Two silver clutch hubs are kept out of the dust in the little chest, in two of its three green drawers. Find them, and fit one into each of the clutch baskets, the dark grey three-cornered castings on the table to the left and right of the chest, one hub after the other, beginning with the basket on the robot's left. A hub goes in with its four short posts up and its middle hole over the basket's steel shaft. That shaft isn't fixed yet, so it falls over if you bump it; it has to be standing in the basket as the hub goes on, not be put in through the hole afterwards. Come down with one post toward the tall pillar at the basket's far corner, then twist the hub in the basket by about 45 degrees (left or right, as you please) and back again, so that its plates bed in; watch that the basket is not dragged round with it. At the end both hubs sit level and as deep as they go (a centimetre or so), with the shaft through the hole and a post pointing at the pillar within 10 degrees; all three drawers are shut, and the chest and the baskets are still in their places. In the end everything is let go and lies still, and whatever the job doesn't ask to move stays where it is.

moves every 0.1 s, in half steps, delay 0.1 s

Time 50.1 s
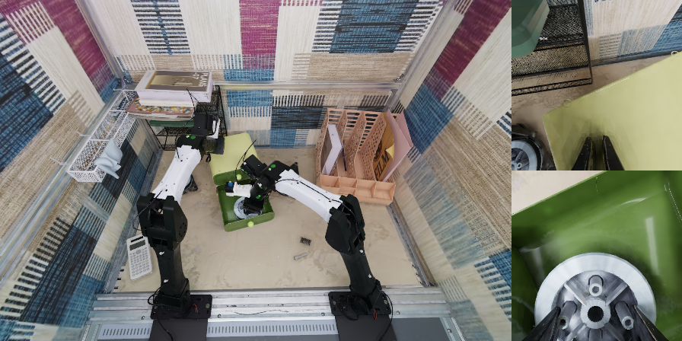C551 R493690360461592502515504599063 L463663419511571570599501483010

R484358530511542521490
R505380542514560524490
R529402551515572522490
R560430553514580518490
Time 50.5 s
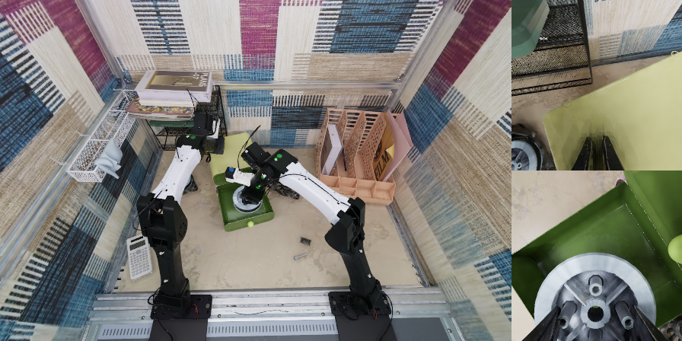C551 R494676363460591512534503594063 L463663419511571570599501483010

R576434562516582518490
R582434570519584521490
R586436578521586519490
R584440577522586517490
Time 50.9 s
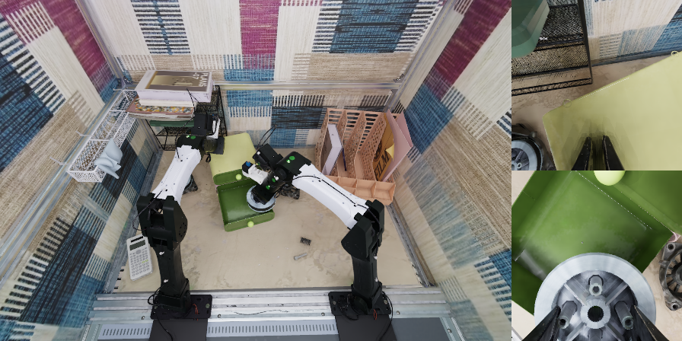C551 R508676365470593523565503576063 L463663419511571570599501483010

R581444574523586516490
R579448570524586514490
R581452572524588514490
R570460573526590513490
